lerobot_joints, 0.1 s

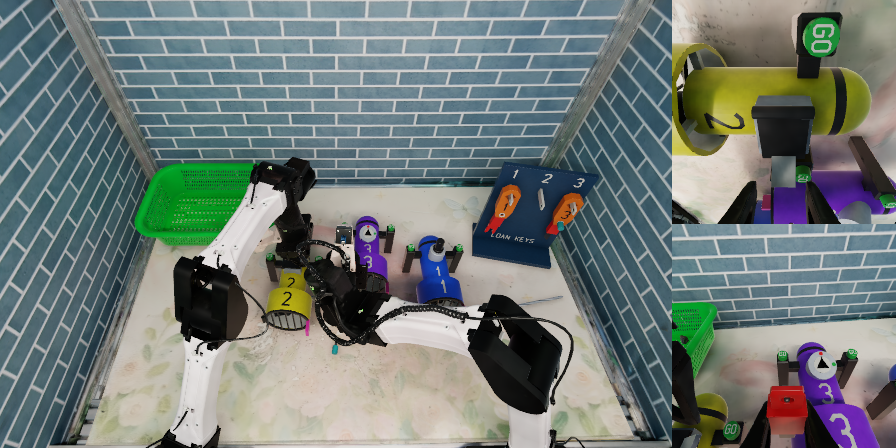R joints 56 112 73 13 58 23, 393 24 179, 96 -8 -25, -8 -100 -1, 23. L joints -21 129 129 -87 10 -107, 398 117 142, -2 -17 -99, 100 -8 -1, 33. Camera -106 45 886, 63 0 -78, -1 -100 0
{"right_j1.pos": 56.0, "right_j2.pos": 111.9, "right_j3.pos": 72.7, "right_j4.pos": 12.7, "right_j5.pos": 57.7, "right_j6.pos": 22.8, "right_grip.pos": 25, "left_j1.pos": -20.6, "left_j2.pos": 129.2, "left_j3.pos": 129.1, "left_j4.pos": -87.5, "left_j5.pos": 9.7, "left_j6.pos": -107.1, "left_grip.pos": 35}

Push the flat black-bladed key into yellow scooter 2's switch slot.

{"right_j1.pos": 56.0, "right_j2.pos": 111.9, "right_j3.pos": 72.7, "right_j4.pos": 12.7, "right_j5.pos": 57.7, "right_j6.pos": 22.8, "right_grip.pos": 0, "left_j1.pos": -21.0, "left_j2.pos": 127.8, "left_j3.pos": 124.7, "left_j4.pos": -83.4, "left_j5.pos": 9.1, "left_j6.pos": -107.4, "left_grip.pos": 34}
